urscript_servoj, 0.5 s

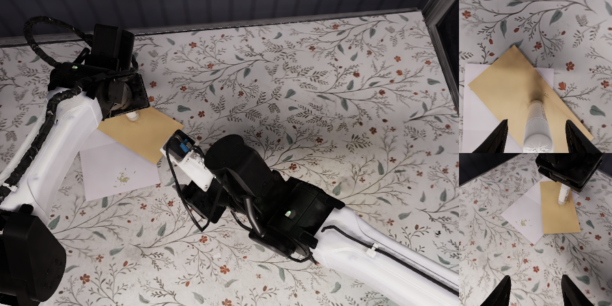R joints 46 97 70 -14 -6 -3, 321 54 170, 44 62 -65, 79 -61 -5, 53. L joints -16 131 115 -51 -10 -26, 524 186 89, 41 8 -91, 21 -98 0, 59. Camera 143 6 765, 34 -4 -94, -10 -100 1
servoj([0.7995, 1.6854, 1.2165, -0.2383, -0.1130, -0.0460]) # right
rq_move(111) # right
servoj([-0.2879, 2.2815, 2.0012, -0.8947, -0.1818, -0.4545]) # left
rq_move(94) # left

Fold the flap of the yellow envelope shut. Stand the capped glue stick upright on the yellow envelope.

rq_move(108) # right
servoj([-0.3032, 2.0336, 1.8285, -0.9693, -0.1889, -0.4695]) # left
rq_move(91) # left
